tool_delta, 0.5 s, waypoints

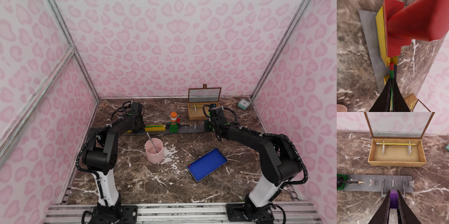R 234 783 559, -3 72 69, 100 0 5, 14. L -179 825 562, 0 89 46, -4 -46 89, 5. Camera 883, -1 77 63, 100 1 0

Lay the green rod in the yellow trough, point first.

R500500500500500500486 L501501505498501500495
